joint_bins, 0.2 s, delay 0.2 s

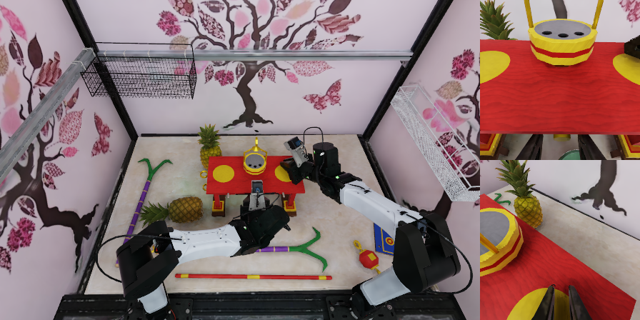R joints 19 90 61 -1 -18 -10, 422 -103 200, 68 56 -48, 64 -77 1, 16. L joints -63 97 58 -1 -57 -36, 308 6 162, 94 0 -34, 1 -100 2, 36. Camera -118 65 880, 63 -1 -77, -1 -100 0

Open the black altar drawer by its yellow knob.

128 128 128 128 127 128 43 128 128 128 128 128 128 104
